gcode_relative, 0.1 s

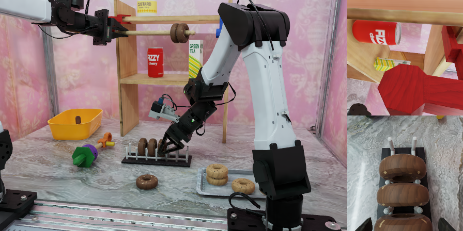R 308 -26 45, 0 68 -73, 100 0 0, 70. L 426 124 377, 76 -63 -16, 16 -6 99, 13. Camera -508 -185 358, 96 15 -25, 16 -99 0

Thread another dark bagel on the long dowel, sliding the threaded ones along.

T1 G91 G1 X0.0 Y0.0 Z0.0 A0.0 B0.0 C0.0 S66.6
T2 G91 G1 X0.0 Y0.0 Z0.0 A0.0 B0.0 C0.0 S0.0
